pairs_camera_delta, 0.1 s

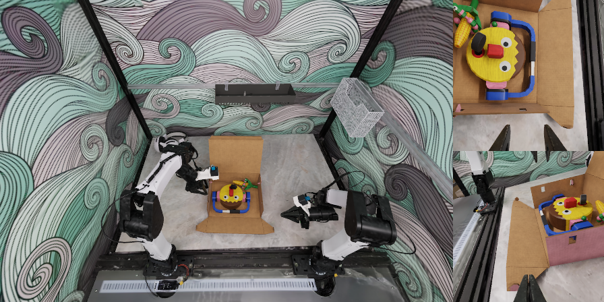R 245 273 782, -97 12 21, 9 -61 79, 0. L -91 170 801, 53 67 53, 0 62 -78, 32. Camera 890, -1 -65 -76

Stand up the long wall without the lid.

R: position x=+4 y=+6 z=-6 rotation rx=-4.5 ry=-0.7 rz=+0.7 | L: position x=-2 y=+26 z=-19 rotation rx=+3.9 ry=-12.0 rz=+9.0 grip=+4
